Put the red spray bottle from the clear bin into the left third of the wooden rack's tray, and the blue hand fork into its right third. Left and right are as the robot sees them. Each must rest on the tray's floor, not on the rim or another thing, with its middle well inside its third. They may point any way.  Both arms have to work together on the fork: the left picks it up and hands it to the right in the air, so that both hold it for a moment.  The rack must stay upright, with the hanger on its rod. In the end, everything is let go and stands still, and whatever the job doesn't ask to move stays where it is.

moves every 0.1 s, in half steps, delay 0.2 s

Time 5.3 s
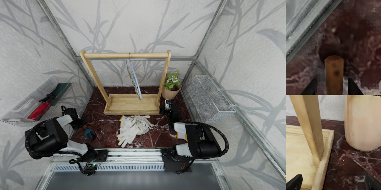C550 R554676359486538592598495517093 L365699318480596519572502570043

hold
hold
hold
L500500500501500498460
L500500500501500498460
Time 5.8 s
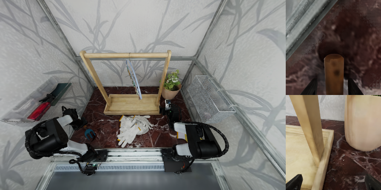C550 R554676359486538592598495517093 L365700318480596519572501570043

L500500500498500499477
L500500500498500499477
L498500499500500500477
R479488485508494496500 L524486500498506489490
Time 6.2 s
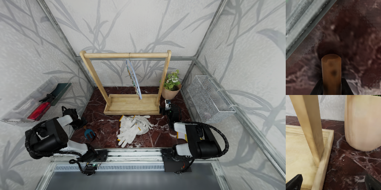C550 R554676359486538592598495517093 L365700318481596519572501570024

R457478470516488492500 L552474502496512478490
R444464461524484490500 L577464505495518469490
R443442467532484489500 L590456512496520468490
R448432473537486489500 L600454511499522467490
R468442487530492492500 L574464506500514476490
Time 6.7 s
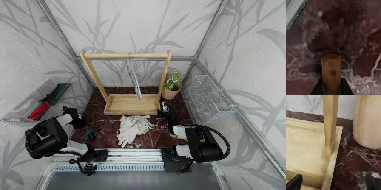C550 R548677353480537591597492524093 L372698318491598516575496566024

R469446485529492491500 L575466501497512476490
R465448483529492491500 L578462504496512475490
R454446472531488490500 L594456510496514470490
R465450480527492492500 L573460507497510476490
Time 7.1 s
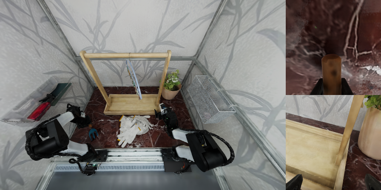C550 R541672349475528593594484530093 L383695319505599515580487559023

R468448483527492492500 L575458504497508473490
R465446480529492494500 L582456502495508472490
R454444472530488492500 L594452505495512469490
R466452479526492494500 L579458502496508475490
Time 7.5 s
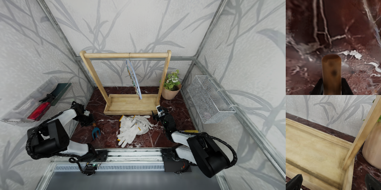C550 R533668345469520593590476536093 L394691320518598511582479553023

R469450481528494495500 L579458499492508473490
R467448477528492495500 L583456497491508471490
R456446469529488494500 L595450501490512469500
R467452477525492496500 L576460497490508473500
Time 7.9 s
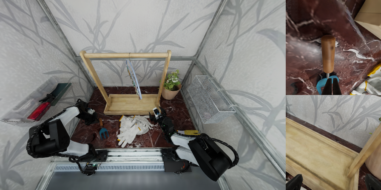C550 R526664341462513592586468540093 L405686321529595508583471548000

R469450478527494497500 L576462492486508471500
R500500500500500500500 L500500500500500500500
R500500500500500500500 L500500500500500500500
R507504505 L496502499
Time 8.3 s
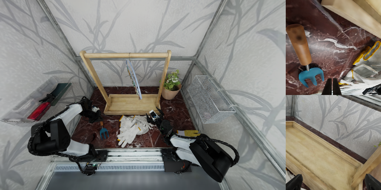C550 R519660336456506589582461543093 L416682323540592503582463543000

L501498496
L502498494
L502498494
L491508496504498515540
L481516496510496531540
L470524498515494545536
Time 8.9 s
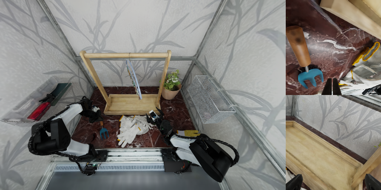C550 R520660336456507590582461543093 L415682323539592504582463543007

L463520504519492553511
L456522511521488557506
L451526514523486558500
L450532516522486555500
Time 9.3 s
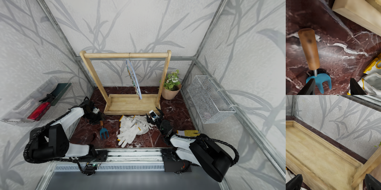C550 R520660336456507590582461543093 L413686321522597510588476541049

L453534518522486549500
L456528521521486544500
L467520523520490531495
L474514523517492522495
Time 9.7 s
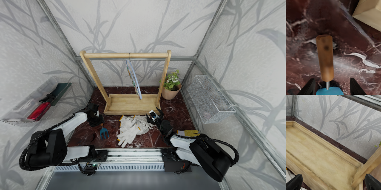C550 R520660336456507590582462543093 L408693320499599516590494542049

L482510519512492514500
L487512515509494509500
L491516509505496506500
L494518505503496507500
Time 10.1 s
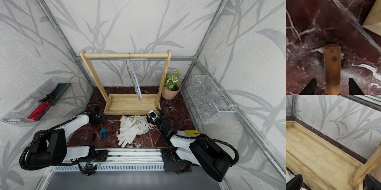C550 R520660336456507590582462543093 L405696322490597521590500544045

L493518503503496507500
L494512505503496507500
L495506504504496505500
L495502504504498505500
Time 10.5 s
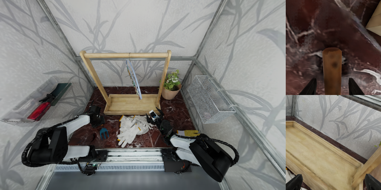C550 R520660336456507590582462543093 L405699322489597522589500545045

L495502504504498505500
L494500501
L494500501
L496500499
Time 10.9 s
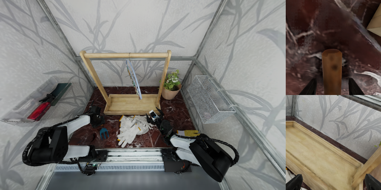C550 R520660336456507590582462543093 L405700323488597523589500545045

hold
hold
hold
hold
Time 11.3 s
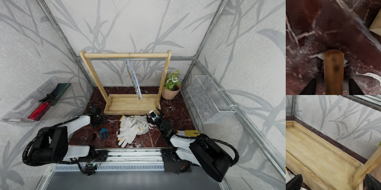C550 R520660336456507590582462543093 L404700323487596523589502546045

hold
hold
L502498501500500500460
L502498501500500500460
L500498500500500500476
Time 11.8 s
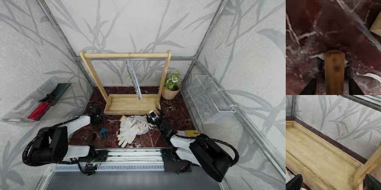C550 R520660336456507590582462543093 L404700323486596523589502546024

L499498502500500500478
L499498502500500500478
L500498500500500500478
R490492493504498498500 L514472500495504489490
R480486486508494496500 L527446500491508481490
R482486487508494496500 L527446504494508481490
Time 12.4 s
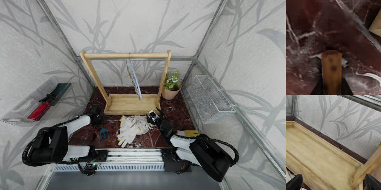C550 R520660336456507590582462543093 L404700322486597522589502546023

R477478481513492495500 L548446502490512473490
R472470478517492493500 L565456487483514466490
R472470478516492494500 L564464486481514467490
R473468476519492494500 L575464487481516465490
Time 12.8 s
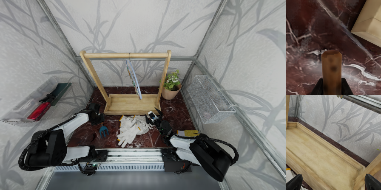C550 R517659334453505588579459545093 L408691324494597522590496544023

R471466475522492493500 L586466485477518459490
R474470477519492494500 L576472485479516463490
R472470473520492492500 L580470488479516461490
R471474472520492492500 L586468485477516459490
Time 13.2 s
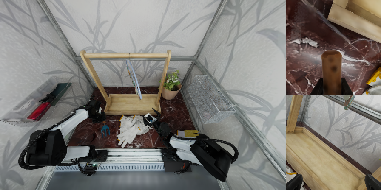C550 R510655330446499584575453547093 L418684325511598515591484537023

R474476474517494493500 L577472488479514463490
R472476473519494494500 L584468488479516461490
R472476470520492492500 L586464485477514457490
R474478474517494493500 L578468486480514462490
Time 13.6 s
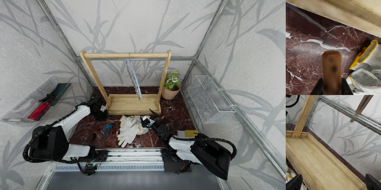C550 R506652326442494581571447547093 L427681324524597507591475534023

R474476472520494492500 L582462487480514459490
R470474469522492493500 L589458484477516457490
R472476473519494494500 L579462489480514462490
R471472472521494495500 L584458488478514458490
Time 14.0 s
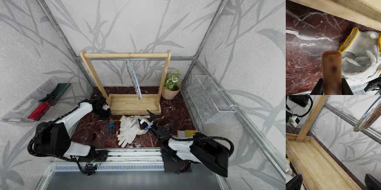C550 R501649321437490577566441546093 L437676324538592498588464530023

R467468470521494495500 L586454485477516457490
R471470475518494495500 L577460488479514461490
R468466473521494495500 L582454487478514458490
R465466470522494496500 L585448484476514454490
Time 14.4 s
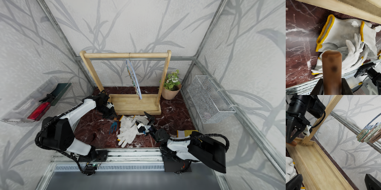C550 R496647316432486572561435545093 L449671324553584488583452527023

R468470473520494497500 L575452487478514458490
R466470471521494495500 L580448488478514455490
R465464470521494495500 L584444485476514454490
R467468474518494495500 L574448486477512459490
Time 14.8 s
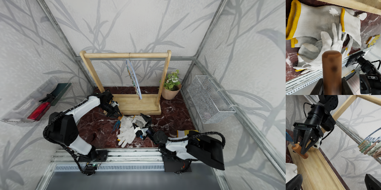C550 R491644311428482567557430542093 L458666324562576480578443526023

R466470476518494495500 L578444486477514457490
R466476476517494493500 L577440488475512456490
R467480477516494494500 L571444489476512458490
R469478481516494494500 L565446487477510459490
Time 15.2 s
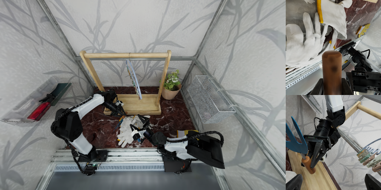C550 R486640307425478563554426539093 L468661323571564470571434525023

R473484486513496495500 L557450489478508462490
R475482487511494495500 L553452491478508465490
R478484487510494497500 L546456493479506468490
R481488489508494496500 L539462493481504472490
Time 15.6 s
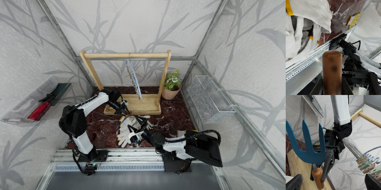C550 R482638305423476559552422535093 L477655322577551462562426525023

R481492489506496495500 L532466493483502476490
R480492491505496496500 L530468496484502477490
R479494492505496496500 L528468498484502477490
R479498495505496493500 L528470498483502478490
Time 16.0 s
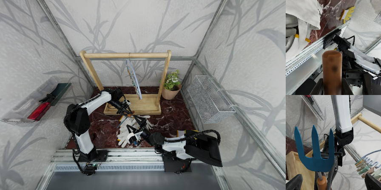C550 R481636304423474558551421534093 L481653322579546458558423526023

R479498495505496493500 L528472498483502478490
R482496495503496495500 L527474497485502480490
R485500494503496495500 L521476498485500482490
R486504495502496494500 L516478499486500485490
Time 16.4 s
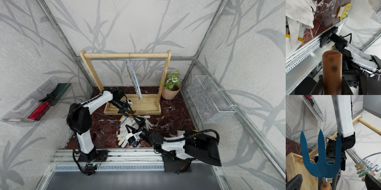C550 R480635304422474557551420533093 L483651322580541456555421526023

R486504495502496494500 L513480499488498486490
R488502496 L512482501488498486490
R488502496 L510484500488498486490
R492502497 L510484500488498486490
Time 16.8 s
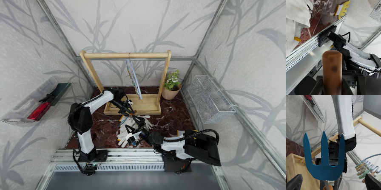C550 R479635304421474556550420533093 L484650321580540455554420526023

R494504498 L510486500489498488490
R497502498 L507488500491498491490
L504488501495498494490
L503492500
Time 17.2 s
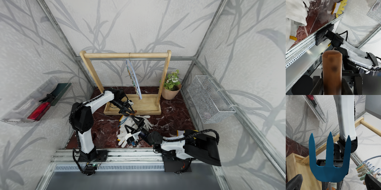C550 R478635304420475555548419533093 L485649321582534454551419530023

hold
hold
hold
hold
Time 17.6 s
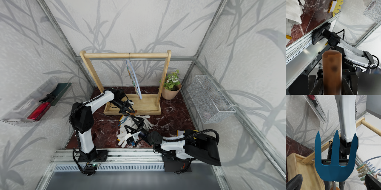C550 R477636304420476555548418533093 L486648321583532454549419532023

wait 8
R488492504499498502493
R477486506497498500493
R471486506497496498500
R471498506495496494500
R479514505494496491500
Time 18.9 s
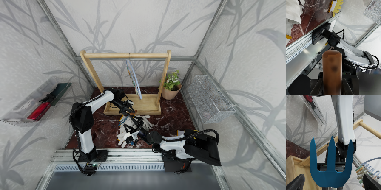C550 R476632304421473555550419532087 L486648321583532454549419532023

R484516506493496493500
R484514506495496494500
R481510506493496495500
R478506507493496495500
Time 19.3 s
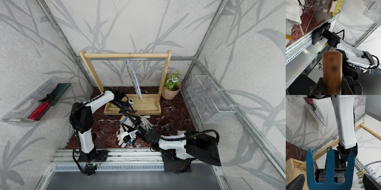C550 R473631304419474553548419534087 L486648321583532454549419532023

R478510507493496493500
R483518507493498493500
R488522506493498493460
R494524505495498494460
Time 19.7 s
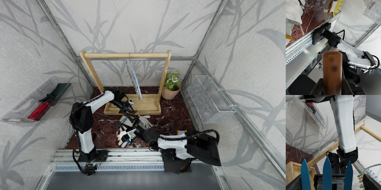C550 R470628304418474552548420535087 L486648321583532454549419532023

R499516509495502497460
R500512510497502498460
R500512510497502498460
R500512510497502498460
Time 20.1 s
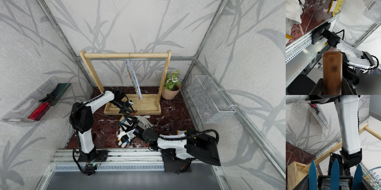C550 R469630304417477550545419537064 L486648321583532454549419533023

R500512510
R501512508
R501510508
R501510508
